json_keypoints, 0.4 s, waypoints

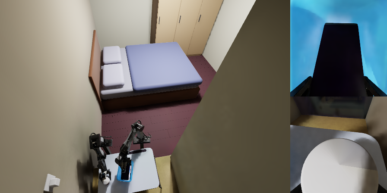R 400 -148 29, 85 24 -47, 26 -96 -1, 74. L 305 48 109, 37 0 -93, -10 -99 -4, 80. Camera 714 210 1604, -67 6 -74, 9 100 0
{"right": {"points": [298.0, -176.9, 85.6, 387.3, -103.1, 29.3, 412.2, -193.6, 28.4]}, "left": {"points": [260.6, 48.3, 220.4, 300.6, -1.8, 107.3, 310.2, 97.8, 110.9]}}

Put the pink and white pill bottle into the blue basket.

{"right": {"points": [302.4, -175.8, 89.8, 397.4, -115.4, 36.6, 414.8, -179.2, 36.4]}, "left": {"points": [263.7, 49.2, 201.7, 303.2, -7.8, 88.6, 314.5, 104.8, 92.5]}}
